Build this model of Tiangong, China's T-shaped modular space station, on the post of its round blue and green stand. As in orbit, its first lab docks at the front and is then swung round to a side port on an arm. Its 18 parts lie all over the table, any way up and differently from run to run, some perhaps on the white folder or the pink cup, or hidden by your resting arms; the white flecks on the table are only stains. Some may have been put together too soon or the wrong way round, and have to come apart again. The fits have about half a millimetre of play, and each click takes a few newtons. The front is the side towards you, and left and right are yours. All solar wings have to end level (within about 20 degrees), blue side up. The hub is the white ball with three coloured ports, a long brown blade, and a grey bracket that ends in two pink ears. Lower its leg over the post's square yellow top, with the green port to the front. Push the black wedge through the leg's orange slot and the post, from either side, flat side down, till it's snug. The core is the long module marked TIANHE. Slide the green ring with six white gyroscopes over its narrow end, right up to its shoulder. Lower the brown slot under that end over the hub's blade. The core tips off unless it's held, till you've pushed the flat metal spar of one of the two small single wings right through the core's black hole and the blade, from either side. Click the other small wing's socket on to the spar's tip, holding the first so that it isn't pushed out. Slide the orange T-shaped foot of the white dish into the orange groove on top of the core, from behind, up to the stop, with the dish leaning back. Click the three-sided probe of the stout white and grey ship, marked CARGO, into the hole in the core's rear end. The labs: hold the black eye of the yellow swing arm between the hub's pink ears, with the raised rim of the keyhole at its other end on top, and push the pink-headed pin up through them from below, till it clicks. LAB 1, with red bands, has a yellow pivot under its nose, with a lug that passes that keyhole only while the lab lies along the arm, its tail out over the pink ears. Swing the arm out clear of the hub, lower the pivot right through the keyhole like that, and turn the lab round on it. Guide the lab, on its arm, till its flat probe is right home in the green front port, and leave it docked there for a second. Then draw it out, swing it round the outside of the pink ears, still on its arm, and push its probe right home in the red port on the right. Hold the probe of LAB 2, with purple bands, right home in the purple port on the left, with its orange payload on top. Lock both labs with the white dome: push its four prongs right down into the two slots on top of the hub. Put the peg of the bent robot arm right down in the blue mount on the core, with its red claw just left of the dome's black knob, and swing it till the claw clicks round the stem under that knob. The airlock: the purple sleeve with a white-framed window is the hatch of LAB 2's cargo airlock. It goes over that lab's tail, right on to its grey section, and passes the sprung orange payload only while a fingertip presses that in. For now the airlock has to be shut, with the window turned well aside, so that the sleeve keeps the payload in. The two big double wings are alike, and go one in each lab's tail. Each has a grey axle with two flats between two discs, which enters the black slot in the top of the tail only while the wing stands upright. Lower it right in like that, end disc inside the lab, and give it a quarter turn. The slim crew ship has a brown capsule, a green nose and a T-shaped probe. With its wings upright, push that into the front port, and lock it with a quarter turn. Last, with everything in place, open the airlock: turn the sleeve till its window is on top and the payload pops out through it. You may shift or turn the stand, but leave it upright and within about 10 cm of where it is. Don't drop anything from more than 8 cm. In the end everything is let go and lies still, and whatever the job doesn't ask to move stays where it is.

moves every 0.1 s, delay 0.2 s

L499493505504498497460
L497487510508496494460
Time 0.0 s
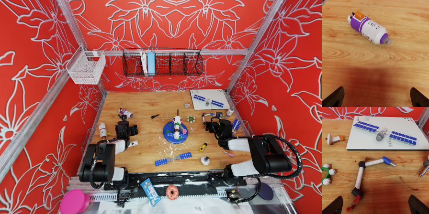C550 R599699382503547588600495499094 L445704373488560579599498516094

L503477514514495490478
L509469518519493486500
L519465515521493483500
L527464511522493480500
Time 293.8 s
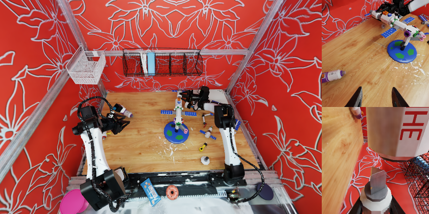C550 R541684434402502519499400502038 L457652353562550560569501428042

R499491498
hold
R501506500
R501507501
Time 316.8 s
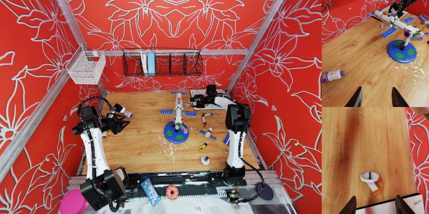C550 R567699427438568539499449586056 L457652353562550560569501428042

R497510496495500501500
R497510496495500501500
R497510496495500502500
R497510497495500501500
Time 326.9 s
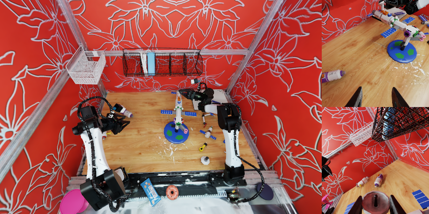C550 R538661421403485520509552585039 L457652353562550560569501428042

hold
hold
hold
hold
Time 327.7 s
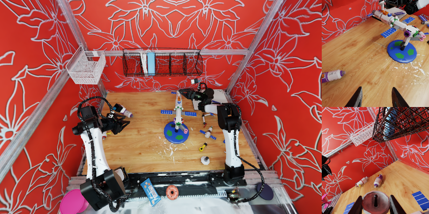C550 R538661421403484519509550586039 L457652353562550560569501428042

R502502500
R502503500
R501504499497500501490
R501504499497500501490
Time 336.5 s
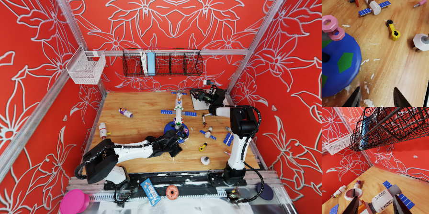C550 R558659423416493554545547576050 L535695333562572531546499411046

R520519505495512489486 L539495505504497494500
R521522503495512487486 L542495506504497494500
R523525501494513486492 L550498504504498495500
R519520501495510488500 L539495505504498495500
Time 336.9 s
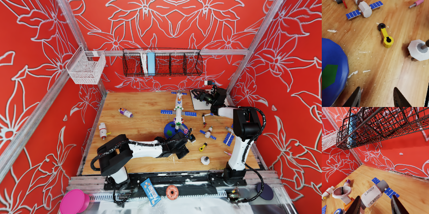C550 R563662424423502563557545569041 L546699331562573528543498410046

R520522498495509486500 L536498507504497495500
R522526495494510484500 L538501509504497495500
R522527493493510484500 L541503509504497495500
R526530488492510481500 L531500508504497495500
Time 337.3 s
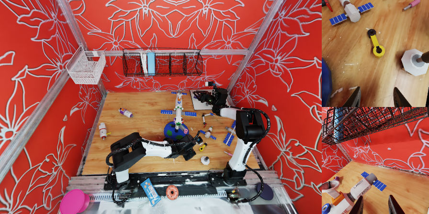C550 R567666424430512570568540561037 L556703330562574526541498409046

R528533485490510478500 L518492508504497494500
R531538478488509475500 L512485510505496494500
R532540474487508473500 L512484511505496494500
R532543469486506472500 L511485510505496494500
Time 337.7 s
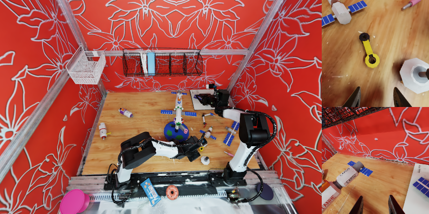C550 R574671421441527576580530552037 L562708329562575525540498409046

R532544466485504472500 L511485510505496494500
R524536473487502479500 L510487508504497495500
R523535470486501479500 L507491506503498496500
R523534467486500479500 L504495503
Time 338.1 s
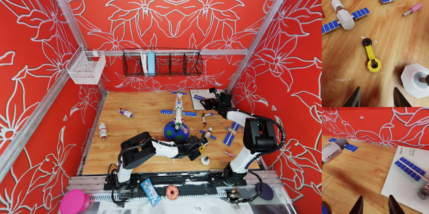C550 R582679413455547576589514544037 L564706331563572528542499409046

R519530469487499482500
R521529466487498482500 L499502499
R522530463485497481500 L499502499
R519528465486497483500 L499503499
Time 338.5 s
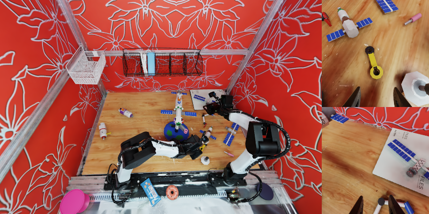C550 R588685406465561571590502543037 L565703332565569531544500410046

R519528461485496483500 L498503499
R519528457484495482500 L498503499
R517527461485496484500 L498503499
R518526458483495484500 L499502499
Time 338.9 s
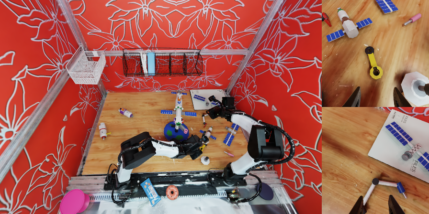C550 R593689397475572565589491545037 L565703332565569531544500410046

R518526455482494483500 L498503499
R516524457483494486500 L498502499
R517524453482493485500 L498503499
R518523450480492485500 L499502499
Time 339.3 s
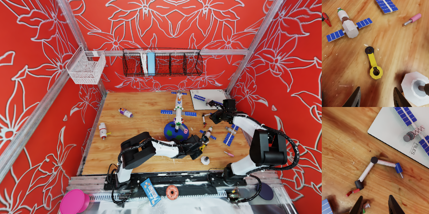C550 R598693388484581556585482550037 L565703332565569531544500410046

R515522454481492487500 L499502499
R515521450480491487500 L499502499
R515521446479490486500 L499502499
R514520450480491488500 L499502499
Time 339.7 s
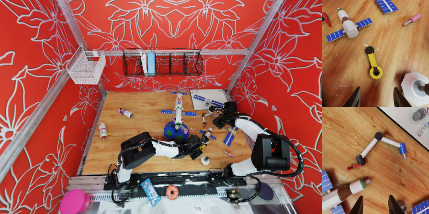C550 R602696378493588546579476557037 L565703332565569531544500410046

R514518447479490488500 L498502499
R515517444477489488500 L498502499
R513516448478490490500 L498502500
R512515445477489490500 L498502500
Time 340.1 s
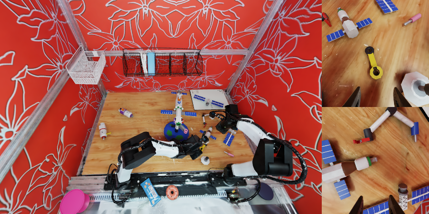C550 R606698367502593536571474565037 L565703332565569531544500410046

R513514442475488489500 L499502500
R511513446477490491500
R511511443475489491500
R512509441475488492500
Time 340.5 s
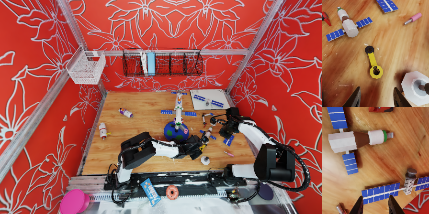C550 R610699356509597524562475574037 L565704332565570531544500410046

R510509444475489493500
R509508446476489494500
R507508450477490495500
R507508452477491496500
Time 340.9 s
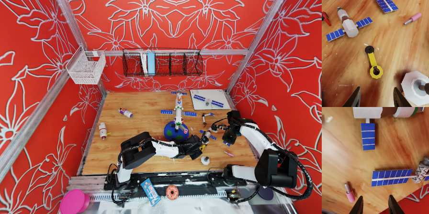C550 R613699346516598513553480582037 L565704332565570531544500410046

R506507456479492496500
R505507461481493497500
R504509465482494498500
R504510468484495499500
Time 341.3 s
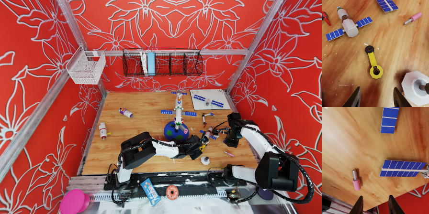C550 R615699339521598505547485587037 L565704332565570531544500410046

R504511470484496499500
R503512470485496499500
R503511472486496500500
R503510474487496500500
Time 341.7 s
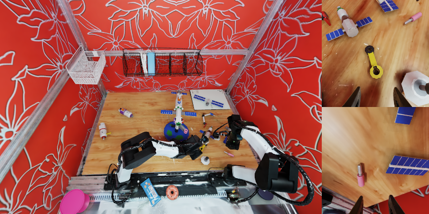C550 R617701336523597501543489589037 L565704332565570531544500410046

R502507478488497500500
R501506481489497500500
R500505482489498501500
R500506481489498501500
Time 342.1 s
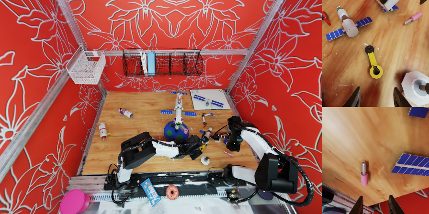C550 R618702333524597499542491590037 L565704332565570531544500410046

R499506481489498501500
R499505482489499501500
R499504485491499501500
R499502490494500501500
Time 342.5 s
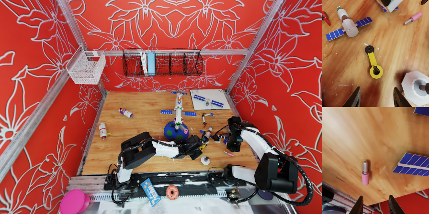C550 R618703332524597496541493591037 L565704332565570531544500410046

R500500494
R500500497
hold
hold
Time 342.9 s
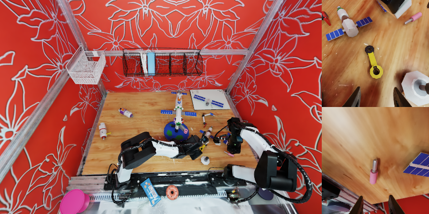C550 R618703329524597490540499591037 L565704332565570531544500410046

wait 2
L503504503
L506509506499500501500
L511513508
L517509508
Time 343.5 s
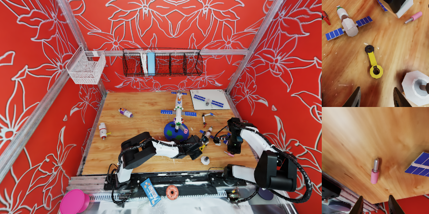C550 R618703329523597490540500591037 L565705332564570531544500410046

L518498509501501497500
L519491510502501495500
L519488511502501494500
L519490511502501494500
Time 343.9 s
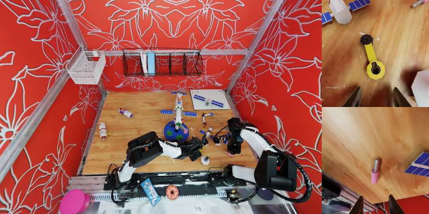C550 R618703329523597490540500591037 L566713332560575528543500410046

L516490510502500495500
L516490510503500495500
L517489511503500494500
L518490511503500494500
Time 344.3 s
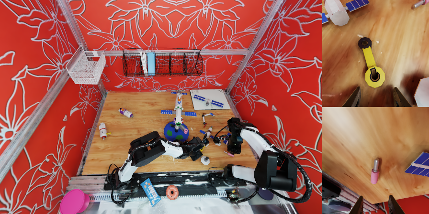C550 R618703329523597490540500591037 L568715333560575528543499410046

L516491511502500495500
L513491509502500496500
L510492508502500496500
L508492508502500497500
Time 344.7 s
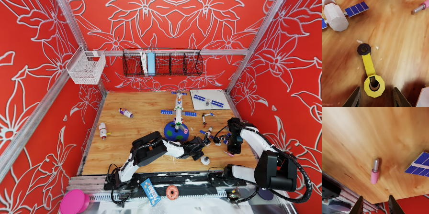C550 R618703329523597490540500591037 L570715334562573528542499409046

L508492507502500497500
L508492507502500497500
L508492507502500497500
L507492507501500497500
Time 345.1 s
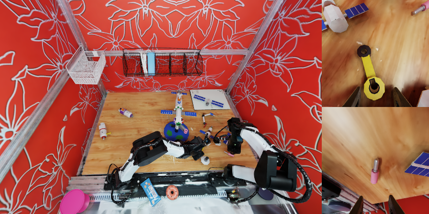C550 R618703329523597490540500591037 L571715334562573529542499409046

L505492506501500497500
L504493503
L504494501
L503496499
